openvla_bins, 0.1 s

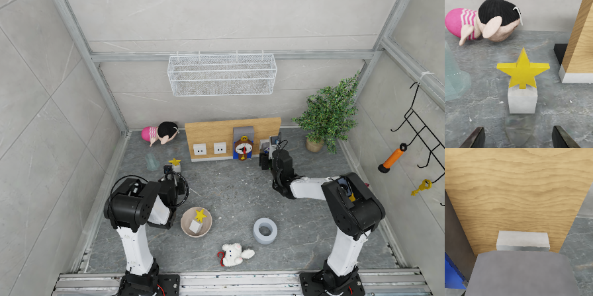R 202 12 968, -8 -53 85, 100 -9 3, 62. L -215 123 987, -8 -53 84, 100 -7 6, 60. Camera 879, -1 -65 -76

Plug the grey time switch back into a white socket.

128 128 128 128 128 128 137 128 128 128 128 128 128 159
